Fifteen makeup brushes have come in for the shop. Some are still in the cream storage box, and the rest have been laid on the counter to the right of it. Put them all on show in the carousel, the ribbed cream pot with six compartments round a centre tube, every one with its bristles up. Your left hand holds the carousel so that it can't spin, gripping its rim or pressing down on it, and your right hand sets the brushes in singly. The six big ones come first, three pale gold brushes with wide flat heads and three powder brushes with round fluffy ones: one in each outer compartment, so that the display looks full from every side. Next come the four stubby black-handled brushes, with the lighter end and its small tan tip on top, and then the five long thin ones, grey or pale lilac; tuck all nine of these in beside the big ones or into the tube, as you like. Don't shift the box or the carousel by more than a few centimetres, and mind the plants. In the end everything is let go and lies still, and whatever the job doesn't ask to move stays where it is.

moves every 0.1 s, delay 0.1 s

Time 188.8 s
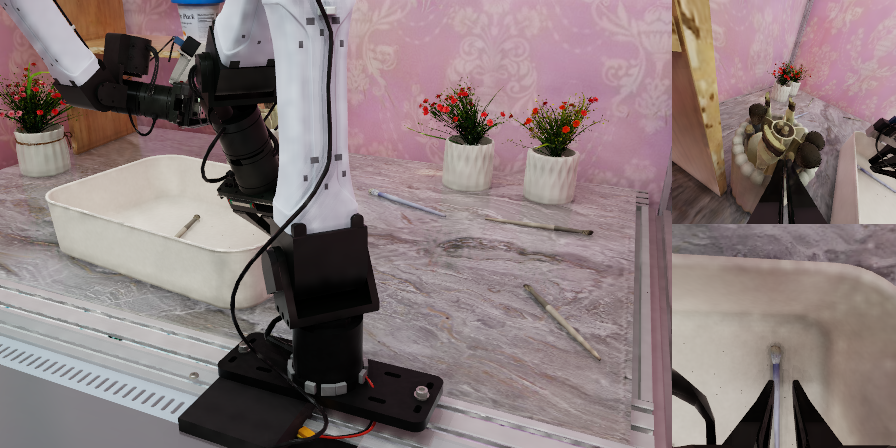C522 R480586446522591534587496451020 L455560518599515503508469405004

R496493509506501502500 L499514498495500503500
R496492510506500502500 L499514498495500503500
R496491510506500502500 L499514498495500503500
R496491510506500501500 L499514498495500503500
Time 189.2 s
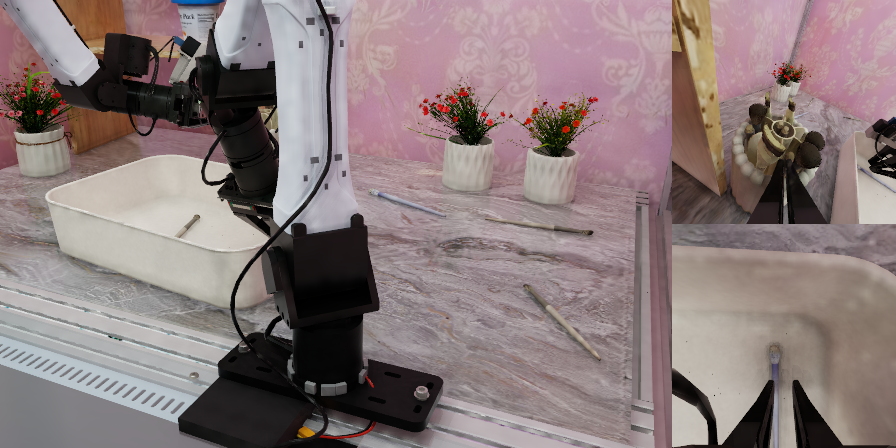C522 R480586446522591534587497451020 L455560518599515503508469405004

R496491509506500501500 L499514498495500503500
R497492508505501501500 L499514498495500503500
R498492507504501501500 L499514498495500503500
R499493506504501500500 L499514498495500503500
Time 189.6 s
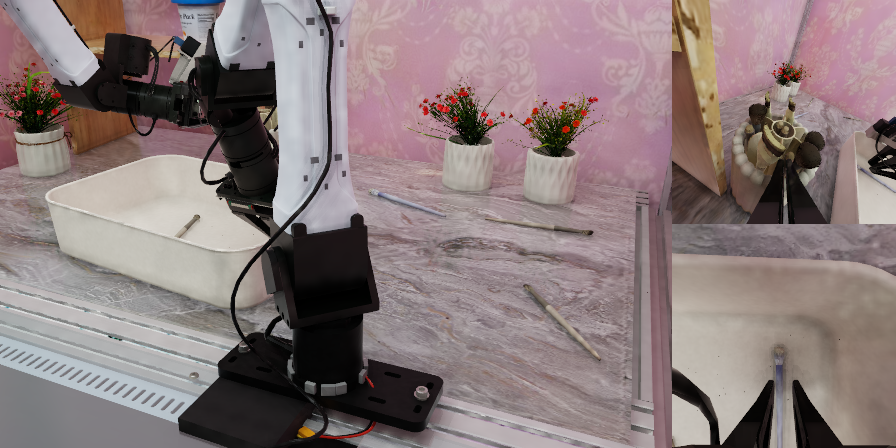C522 R479586447521591536587499451020 L455560518599515503508469405004

R499493505503500500500 L499514498495500503500
R500494504 L499514498495500503500
R500496503 L499514498495500503500
R500497502 L499514498495500503500
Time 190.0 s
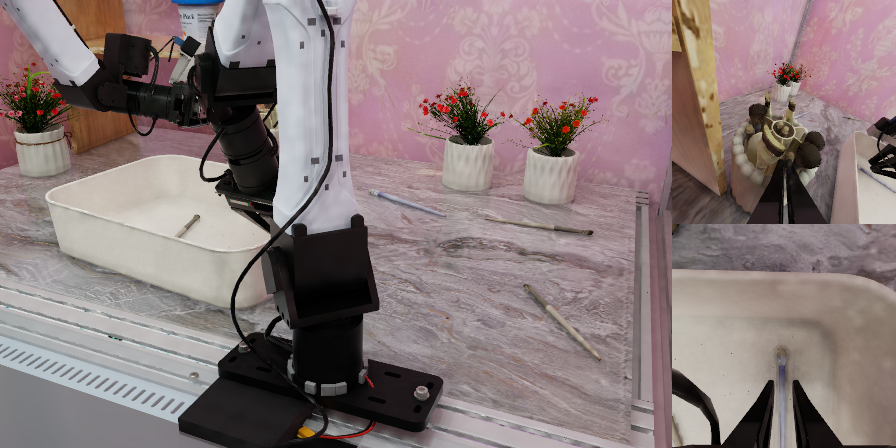C522 R479585448521590538587500451020 L455560518599515503508469405004

R500498502 L499514498495500503500
R500499502 L499514498495500503500
L499514498495500503500
L499514498495500503500
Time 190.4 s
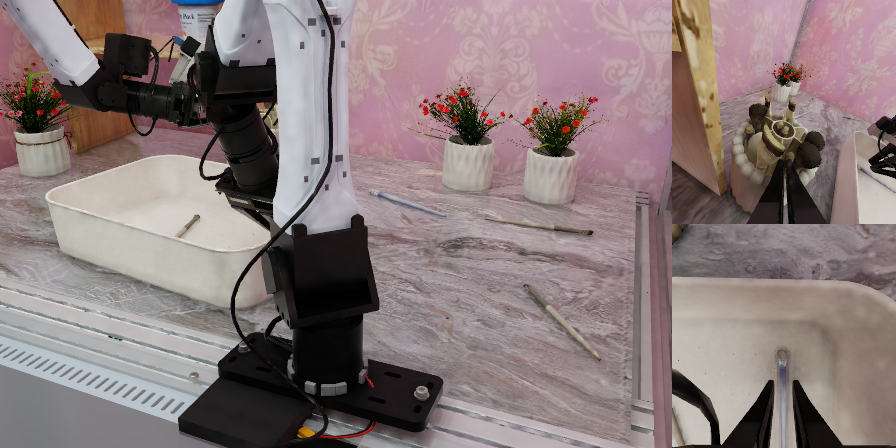C522 R479584448521590538587500451020 L455560518599515503508469405004

L499514498495500503500
R499505501 L499514498495500503500
R498509501501500501500 L499514498495500503500
R498515500 L499514498495500503500
R499522497 L499514498495500503500
R501526492497499499500 L499514498495500503500
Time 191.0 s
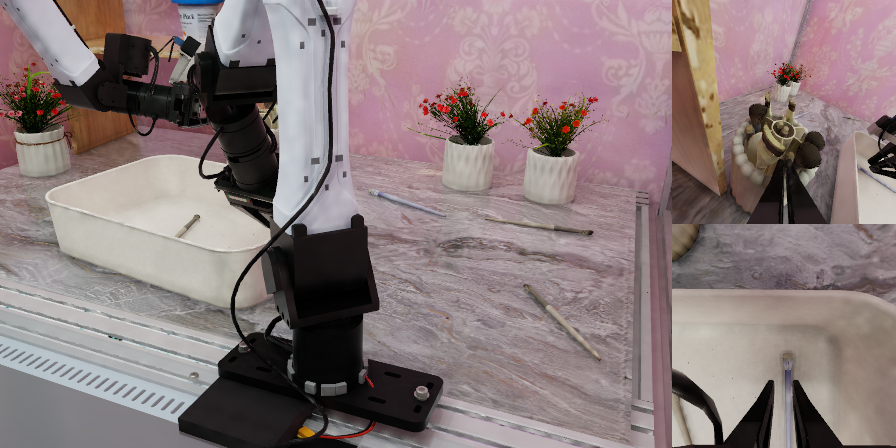C522 R478585450520589542587503451020 L455560518599515503508469405004

R501526490496499498500 L499514498495500503500
R501521492497499498500 L499514498495500503500
R501517493497499499500 L499514498495500503500
R502515492497500499500 L499514498495500503500
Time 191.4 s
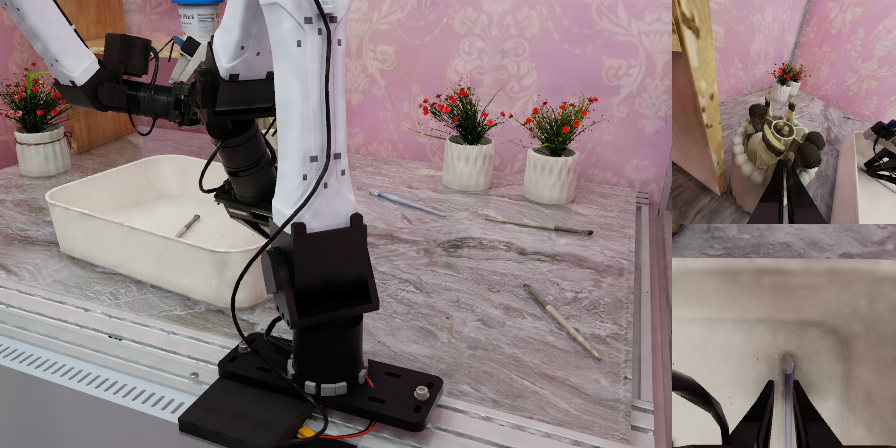C522 R478588450520589541587503452020 L455560518599515503508469405004

R503514492496500499500 L499514498495500503500
R503514491496500498500 L499514498495500503500
R503514490496500498500 L499514498495500503500
R503513491496500498500 L499514498495500503500
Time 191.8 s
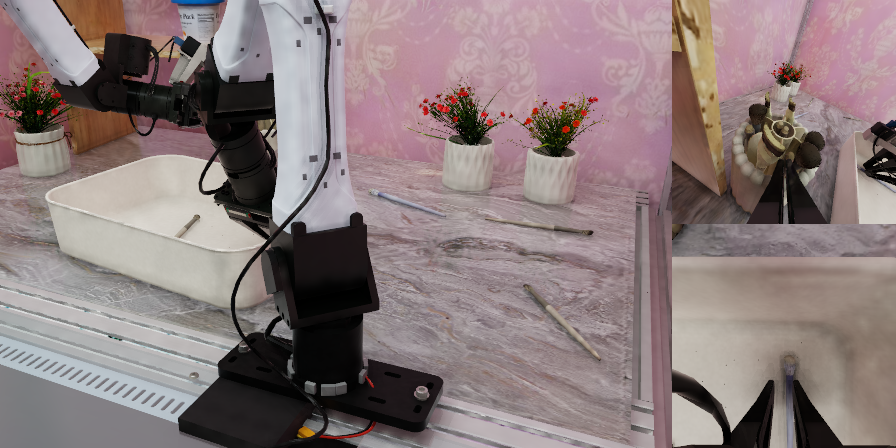C522 R478589450520589541587503452020 L455560518599515503508469405004

R503511492496500499500 L499514498495500503500
R502506496 L499514498495500503500
R501503497 L499514498495500503500
R501503497499500500480 L499514498495500503500
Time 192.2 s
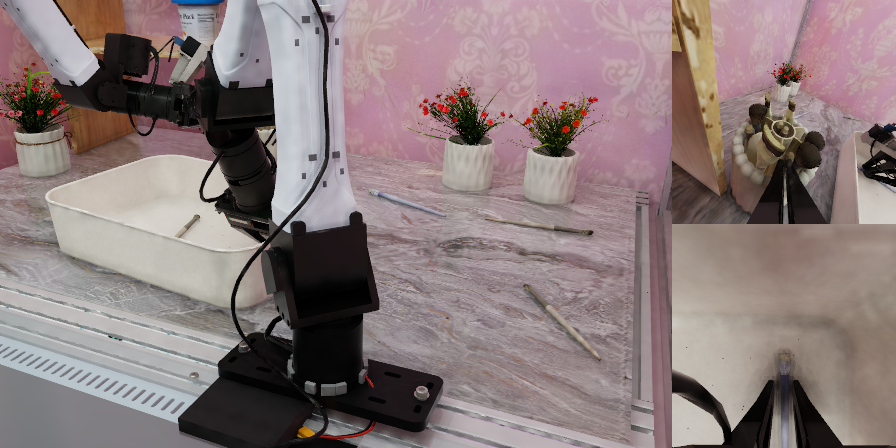C522 R478591448521589540588501452020 L455560518599515503508469405004

R501503497499500500480 L499514498495500503500
R501503496498500500494 L499514498495500503500
R501503496498500500494 L499514498495500503500
R501503496498500500494 L499514498495500503500
